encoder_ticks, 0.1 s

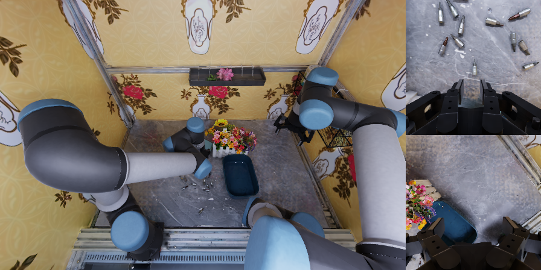R joints -205 -116 116 -89 -91 17, 329 -310 317, -1 -1 -100, -67 -74 1, 85. L joints -229 -85 131 -135 -90 123, 370 81 79, 0 0 -100, -13 99 0, 26. Camera -120 36 880, 64 2 -77, 1 -100 -2
-280,724,3364,1036,1017,2245,85,-560,1076,3533,510,1024,3451,26

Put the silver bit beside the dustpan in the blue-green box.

-280,724,3364,1036,1017,2245,85,-555,1076,3536,511,1024,3455,26
